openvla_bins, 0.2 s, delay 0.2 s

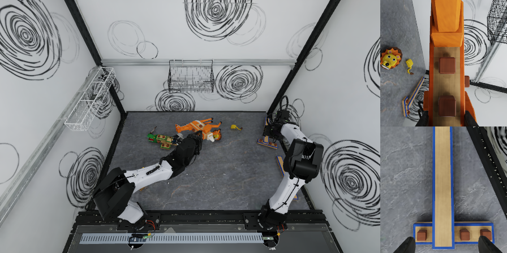R 510 53 994, 18 23 96, 93 28 -24, 63. L 51 43 806, 42 -55 72, -2 -80 -60, 32. Camera 886, 1 -64 -77

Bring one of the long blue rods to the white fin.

129 133 137 125 127 128 177 128 128 128 128 128 128 52
